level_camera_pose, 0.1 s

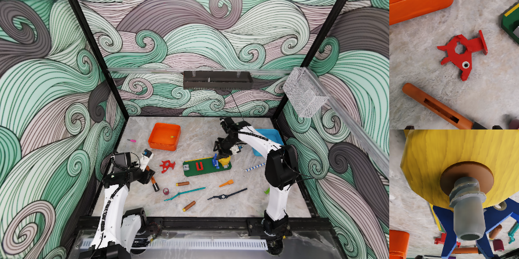R 127 772 472, -45 89 -6, 16 2 -99, 53. L -229 750 364, 28 78 56, 88 2 -47, 61. Camera 887, 0 76 65, 100 -1 0
R532693368455589494516502401053 L443687341528578556588502453061

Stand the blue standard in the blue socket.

R532693367455589493516500401053
